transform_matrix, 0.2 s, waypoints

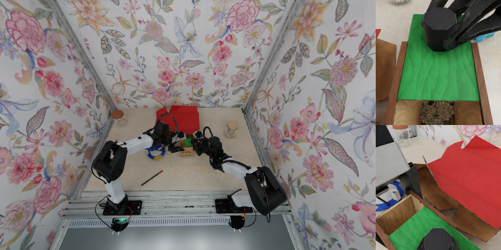R 334 -92 146, 68 66 -33, 70 -71 3, 22. L 335 -21 102, 6 -81 -58, -100 -7 -1, 66. Camera -121 -50 881, 63 -1 -78, -2 -100 0
right matrix: 0.220 0.702 0.678 0.334 0.251 -0.712 0.656 -0.092 0.943 0.026 -0.332 0.146; gripper: 0.022
left matrix: 0.034 -0.998 0.057 0.335 -0.579 -0.066 -0.813 -0.021 0.815 -0.005 -0.580 0.102; gripper: 0.066

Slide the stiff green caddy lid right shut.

right matrix: 0.227 0.720 0.655 0.328 0.241 -0.693 0.679 -0.076 0.944 0.004 -0.330 0.145; gripper: 0.045
left matrix: 0.049 -0.998 0.046 0.324 -0.578 -0.066 -0.813 -0.037 0.815 0.013 -0.580 0.101; gripper: 0.088
